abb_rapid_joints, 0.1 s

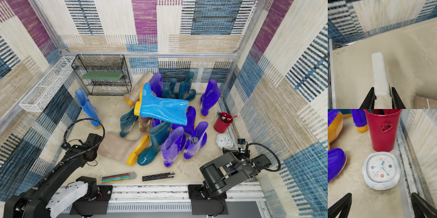R joints -70 71 25 -14 -52 -52, 207 -482 80, 84 -2 -54, -3 -100 -1, 92. L joints -10 53 30 -55 -47 -76, 166 403 101, 25 70 -67, 94 -33 1, 23. Camera -133 -68 868, 64 -1 -77, -1 -100 1
T_ROB_R: MoveAbsJ [-69.9,70.8,25.3,-14.1,-52.5,-52.4], vmax, fine, tool0;
T_ROB_R: g_MoveTo 92.1;
T_ROB_L: MoveAbsJ [-9.9,52.5,29.6,-55.2,-47.3,-75.8], vmax, fine, tool0;
T_ROB_L: g_MoveTo 23.0;

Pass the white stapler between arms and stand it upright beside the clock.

T_ROB_R: g_MoveTo 92.6;
T_ROB_L: MoveAbsJ [-15.8,44.8,32.9,-57.8,-47.2,-63.7], vmax, fine, tool0;
T_ROB_L: g_MoveTo 12.8;
